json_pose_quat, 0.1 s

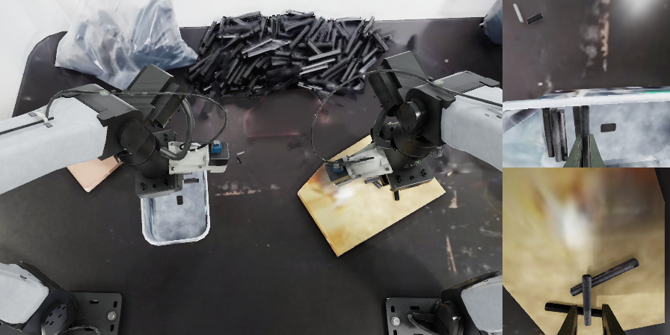R 236 -222 41, 5 -1 -100, 96 27 4, 25. L 220 134 33, 1 -21 -98, -99 -12 1, 6. Camera -31 -12 706, 38 3 -92, 2 -100 -2
{"right": {"position": [0.236, -0.222, 0.041], "rotation": [0.020, 0.606, 0.795, 0.012], "gripper": 0.025}, "left": {"position": [0.220, 0.134, 0.033], "rotation": [0.076, 0.744, -0.660, 0.075], "gripper": 0.006}}

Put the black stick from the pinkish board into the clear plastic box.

{"right": {"position": [0.234, -0.223, 0.034], "rotation": [0.011, 0.606, 0.795, 0.001], "gripper": 0.026}, "left": {"position": [0.216, 0.138, 0.025], "rotation": [0.074, 0.748, -0.657, 0.063], "gripper": 0.000}}
